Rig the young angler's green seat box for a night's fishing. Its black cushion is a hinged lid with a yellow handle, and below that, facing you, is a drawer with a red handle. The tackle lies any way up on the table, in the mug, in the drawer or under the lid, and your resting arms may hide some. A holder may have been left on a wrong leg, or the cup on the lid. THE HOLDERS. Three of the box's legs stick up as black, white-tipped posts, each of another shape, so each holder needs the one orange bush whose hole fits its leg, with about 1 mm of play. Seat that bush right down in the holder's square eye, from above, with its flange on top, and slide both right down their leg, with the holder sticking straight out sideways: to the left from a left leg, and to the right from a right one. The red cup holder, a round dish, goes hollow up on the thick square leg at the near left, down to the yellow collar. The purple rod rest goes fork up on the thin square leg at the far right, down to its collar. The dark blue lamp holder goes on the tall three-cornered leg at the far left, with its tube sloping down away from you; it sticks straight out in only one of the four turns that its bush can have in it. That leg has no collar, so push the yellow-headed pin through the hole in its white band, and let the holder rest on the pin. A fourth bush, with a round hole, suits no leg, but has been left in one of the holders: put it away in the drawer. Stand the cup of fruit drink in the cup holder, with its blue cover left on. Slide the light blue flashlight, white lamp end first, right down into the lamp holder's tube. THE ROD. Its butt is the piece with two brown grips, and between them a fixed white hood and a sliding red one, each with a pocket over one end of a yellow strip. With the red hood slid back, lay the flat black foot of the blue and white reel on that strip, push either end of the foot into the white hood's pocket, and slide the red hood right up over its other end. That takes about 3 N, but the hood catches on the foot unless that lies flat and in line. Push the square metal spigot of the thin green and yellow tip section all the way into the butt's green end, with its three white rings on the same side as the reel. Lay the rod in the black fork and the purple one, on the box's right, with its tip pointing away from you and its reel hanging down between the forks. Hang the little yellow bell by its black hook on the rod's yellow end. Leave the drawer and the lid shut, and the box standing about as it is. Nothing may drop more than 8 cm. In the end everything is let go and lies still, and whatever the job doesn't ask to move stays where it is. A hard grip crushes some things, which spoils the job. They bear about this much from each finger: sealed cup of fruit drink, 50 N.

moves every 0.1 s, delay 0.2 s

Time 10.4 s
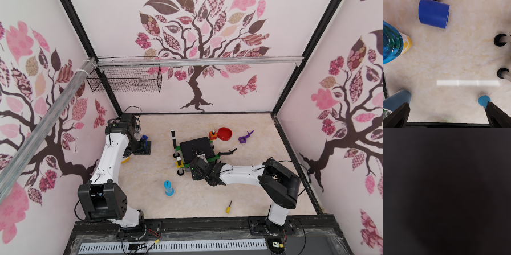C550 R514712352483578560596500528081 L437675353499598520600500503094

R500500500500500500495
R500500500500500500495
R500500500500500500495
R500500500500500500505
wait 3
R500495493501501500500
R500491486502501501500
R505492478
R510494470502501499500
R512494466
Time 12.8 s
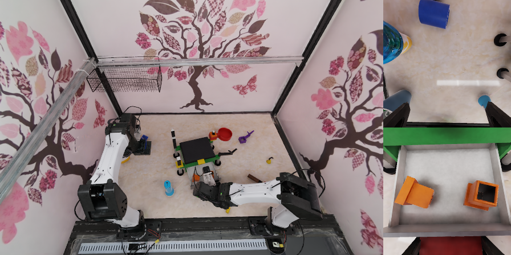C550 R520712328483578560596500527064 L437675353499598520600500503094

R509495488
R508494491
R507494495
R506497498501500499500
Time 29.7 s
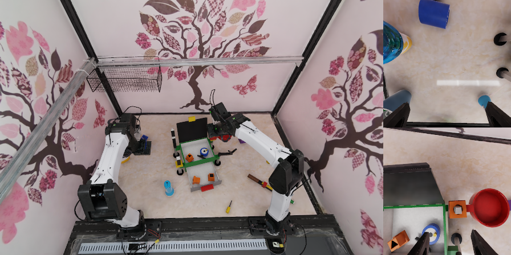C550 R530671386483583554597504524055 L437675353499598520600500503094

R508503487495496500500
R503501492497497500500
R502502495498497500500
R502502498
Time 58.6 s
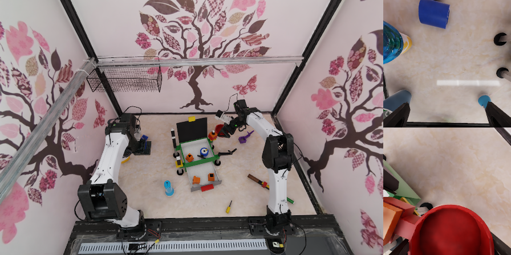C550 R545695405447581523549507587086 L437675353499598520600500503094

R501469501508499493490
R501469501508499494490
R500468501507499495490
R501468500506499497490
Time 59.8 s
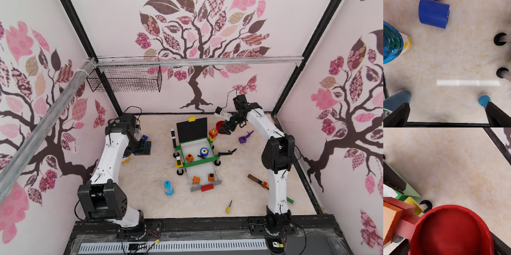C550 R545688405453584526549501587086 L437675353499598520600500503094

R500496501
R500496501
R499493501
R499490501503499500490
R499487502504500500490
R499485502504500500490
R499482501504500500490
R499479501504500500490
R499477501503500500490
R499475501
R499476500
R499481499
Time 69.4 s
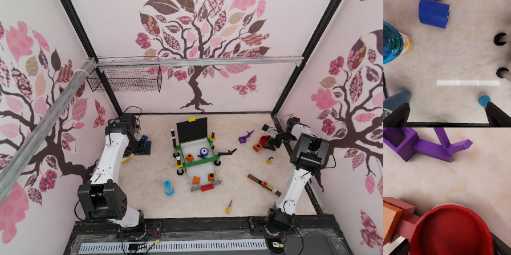C550 R619718399461586533559496581086 L437675353499598520600500503094

R496503493498499503490
R497501495
R497501496
R498501497
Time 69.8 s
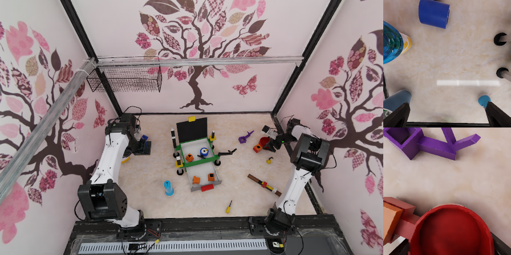C550 R618719397458585532558498581086 L437675353499598520600500503094

R500500498
R500500499
hold
hold
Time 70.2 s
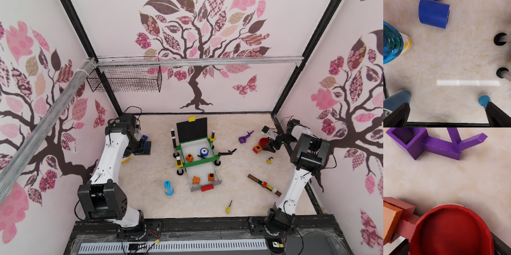C550 R617719396456585531558500582086 L437675353499598520600500503094

hold
R501500501500500500514
R501500501500500500509
R501499501500500500508
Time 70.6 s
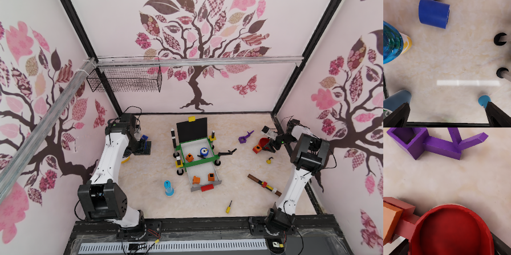C550 R617719396456585531558500582086 L437675353499598520600500503094

hold
hold
R502500502
R502500502
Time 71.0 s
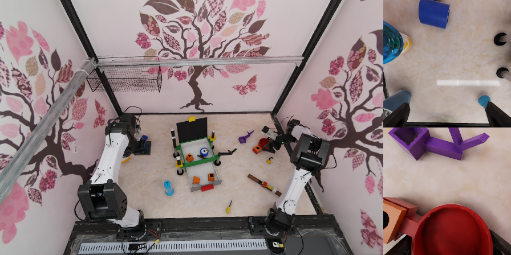C550 R617719396456584531558501582093 L437675353499598520600500503094

R501499502
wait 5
R505485499502500499500
R509470498503500498500
R512463495503501498500
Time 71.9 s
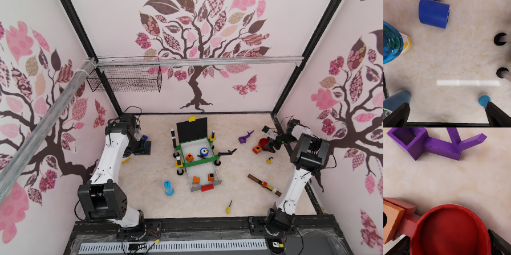C550 R617719396456584531558501582093 L437675353499598520600500503094

R514459492503501498500
R497462487499506494500
R481465484496510491500
R471465479493515489500
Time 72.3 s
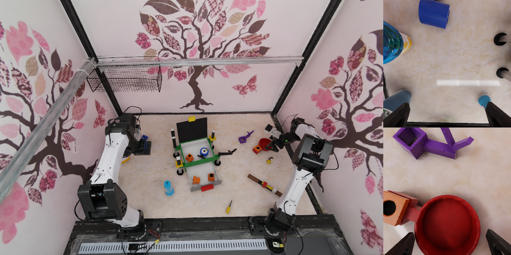C550 R621714395457585531559500581093 L437675353499598520600500503094

R468466480492518489500
R473468479490522488500
R478471474488524488500
R482475473488525489469
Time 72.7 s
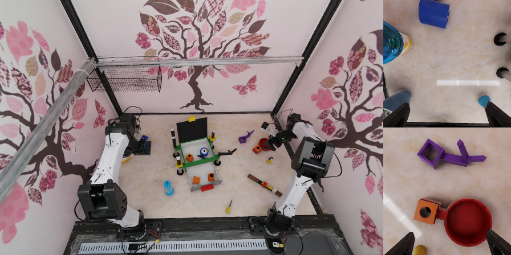C550 R612704390467590529567500574093 L437675353499598520600500503094

R483479472487525491469
R491491480491519493483
R498500488495514495500
R502505494498509496500
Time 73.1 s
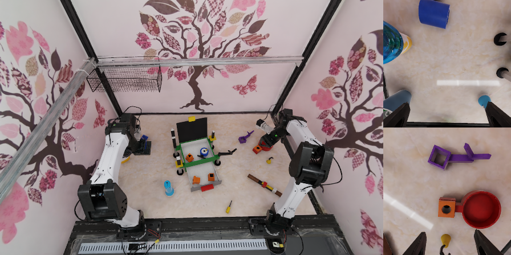C550 R605697384480595524580501560063 L437675353499598520600500503094

R503505498500506496500
R502504502502503496500
R501505504503502497500
R500507504503501497500
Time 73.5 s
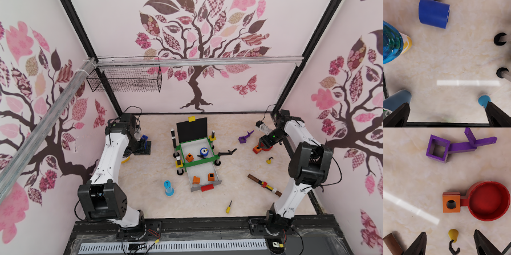C550 R605698382484597520584503553062 L437675353499598520600500503094

R499506503502501497500
R499504502502501497500
R499503502501501497500
R499503501
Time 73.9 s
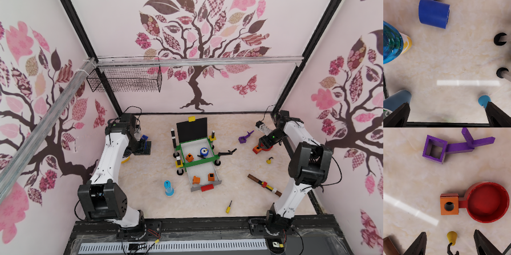C550 R605700383484596522585502553062 L437675353499598520600500503094

R499502500
R499502500
R500502500
hold
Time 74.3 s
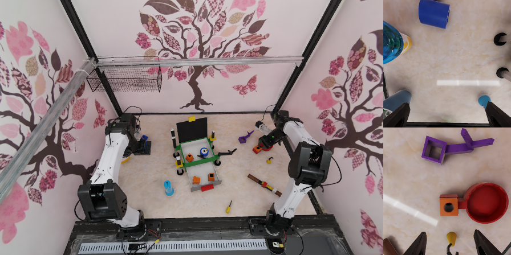C550 R605700383486596522585501553062 L437675353499598520600500503094

R501498501
hold
hold
R499498500
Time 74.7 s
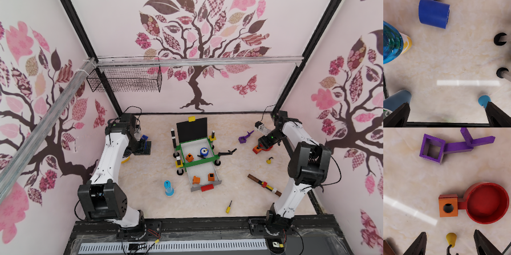C550 R605701383487597522585499552062 L437675353499598520600500503094

R499498500
R500498500
R500498500
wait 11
R498511502
R496519504501499501500
R496521505
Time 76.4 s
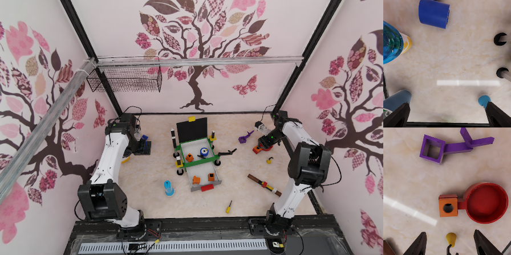C550 R605701383487597522585499552062 L437675353499598520600500503094

R495521507
R496520510501498501500
R495523508
R496524506
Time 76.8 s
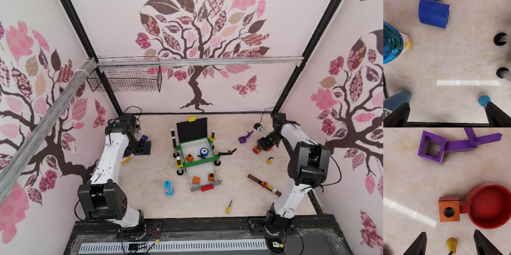C550 R604704383488596524585498553062 L437675353499598520600500503094

R495526504498498501500
R496522503497499501500
R496521504498499501500
R497521504498499501500
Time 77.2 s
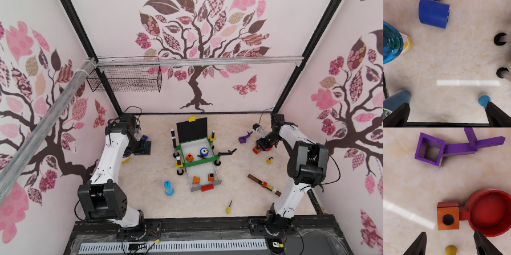C550 R604707385488596525585497553062 L437675353499598520600500503094

R497523504497499502500
R497523502497499502500
R497520501497499502500
R497516501497499502500
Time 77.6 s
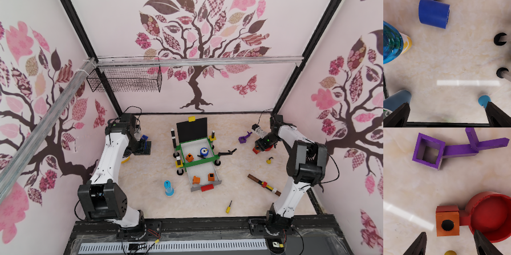C550 R603709386488596526584496554062 L437675353499598520600500503094

R497515501497499502500
R497514501497499501500
R497514501497499501500
R497511501
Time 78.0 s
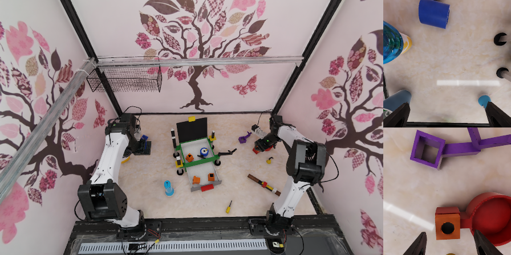C550 R603711386488596525584497554062 L437675353499598520600500503094

R498506501
R499501502
hold
hold
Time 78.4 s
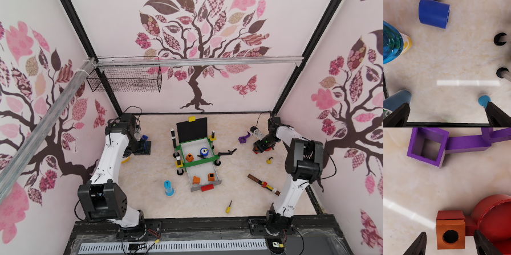C550 R603714386487597523584499554062 L437675353499598520600500503094

R500499501501500500460
R500499501501500500460
R500499501500500500460
R500499500500500500467
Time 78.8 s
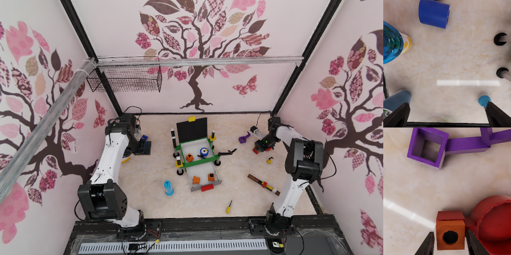C550 R602714386486596523584499554038 L437675353499598520600500503094

R500499500500500500467
R500499500500500500467
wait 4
R500489501
R501479502502500500490
R501474502
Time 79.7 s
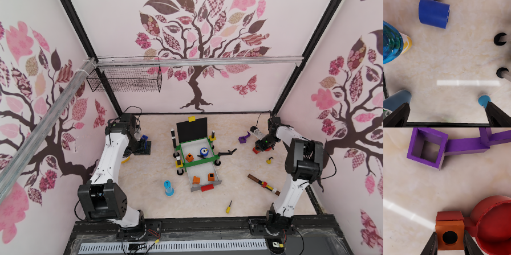C550 R602714386486596523584499554033 L437675353499598520600500503094

R500473499501500500490
R500472496
R500471495500500500490
R500475495
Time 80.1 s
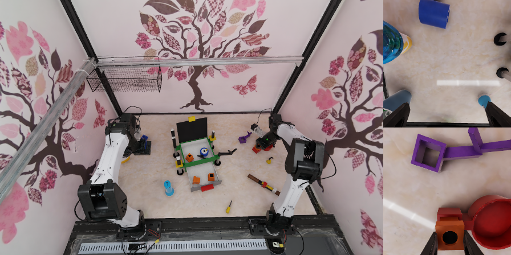C550 R603710387486596523584499554033 L437675353499598520600500503094

R500480495
R500485495
R500486496
R500486497
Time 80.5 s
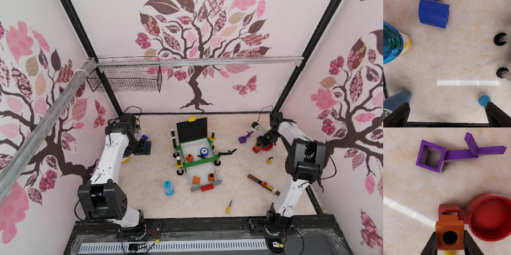C550 R603707387486597522584500554033 L437675353499598520600500503094

R500486498
R500488499
R500493500
hold
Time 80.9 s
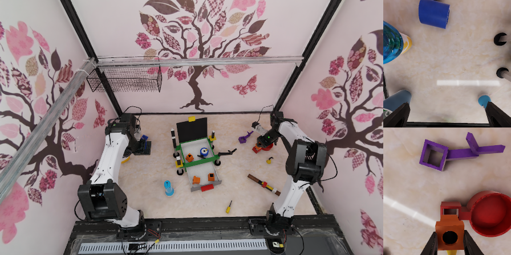C550 R602704386486596522584499554033 L437675353499598520600500503094

hold
hold
hold
hold
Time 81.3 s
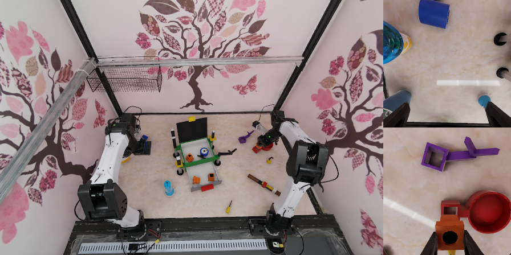C550 R602703386486596523584499554033 L437675353499598520600500503094

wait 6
R497491497500501500490
R494481493499503499490
R479468486499504499490
R467456481500505499490
R459449477501507499490
R458448475500509499490
R459454473499511499490
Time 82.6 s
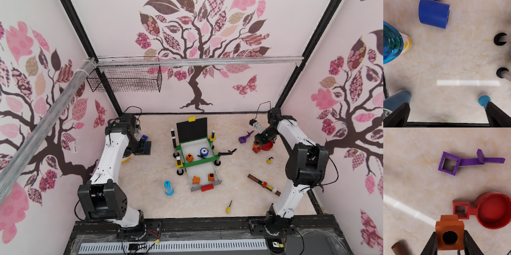C550 R596697384486596523584499555033 L437675353499598520600500503094

R460459472497512499490
R464467472497512499490
R469472475497512498490
R474477477498512498490
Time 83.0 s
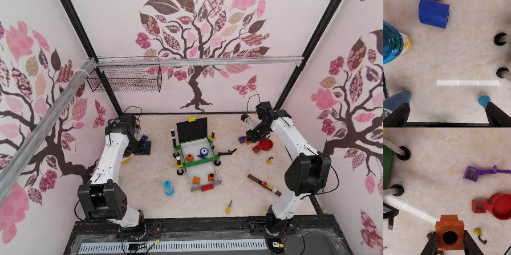C550 R577679377485596525585499552033 L437675353499598520600500503094

R474480479498512498490
R473482479499512498490
R474483480500511498490
R472490482500511498490
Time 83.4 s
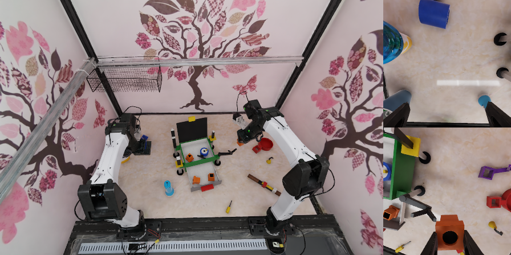C550 R564673371486596523588501548033 L437675353499598520600500503094

R472495483500511497490
R470500485499512497490
R468502488500512497490
R467506492502512498490
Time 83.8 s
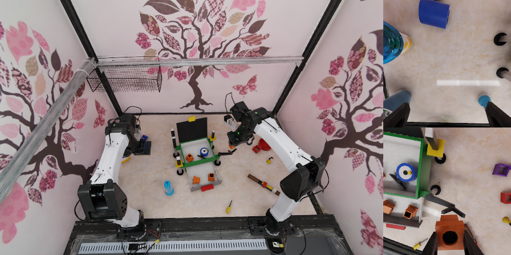C550 R551670364488597522590501545033 L437675353499598520600500503094

R466510494502512498490
R478510499502511498490
R478513499502511498490
R476515498503511498490
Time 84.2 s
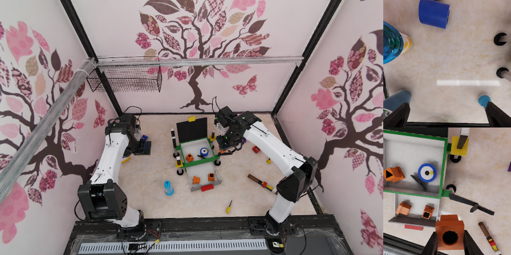C550 R538670358489597522591501541033 L437675353499598520600500503094

R469518495503510498490
R476516498503508498490
R477518499503509498490
R475519499503510499490
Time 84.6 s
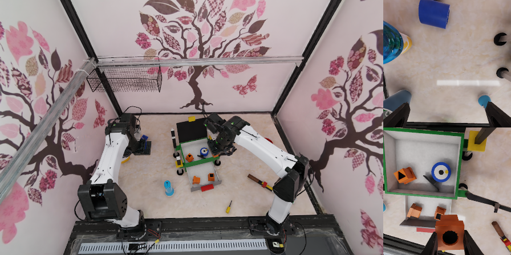C550 R529673354490597522593502537033 L437675353499598520600500503094

R469521497503510499490
R476518499503508499490
R482523499503507498490
R485527499503507498490
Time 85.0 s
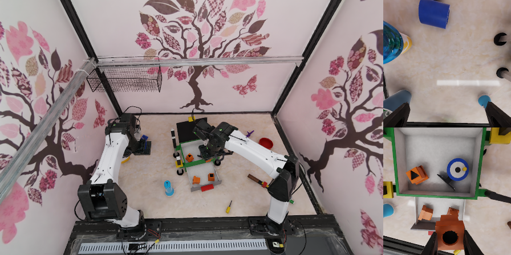C550 R520678350491597522594502533033 L437675353499598520600500503094

R488531498503507497490
R493541499502505497490
R499542504503505497490
R502535509504505498490
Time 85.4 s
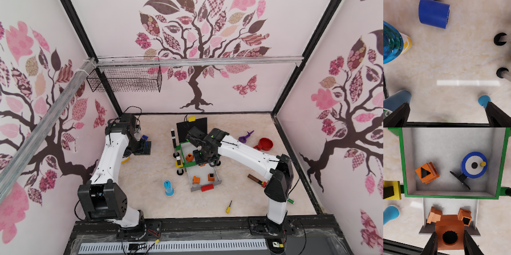C550 R514684346490597522595502531033 L437675353499598520600500503094

R501528511505504499490
R500523511505504499490
R502523509504503499490
R504522508504503498490
